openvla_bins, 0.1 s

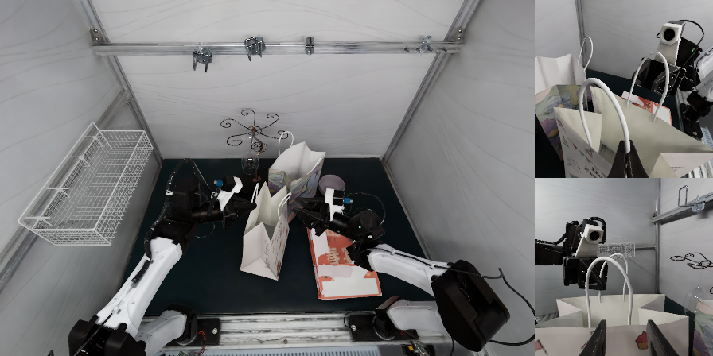R 90 80 689, -91 -41 1, 31 -69 65, 36. L -44 80 683, 94 -10 32, 31 65 -70, 3. Camera 890, 1 -65 -76

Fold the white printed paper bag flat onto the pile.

122 126 127 128 127 127 75 128 128 128 128 128 128 0
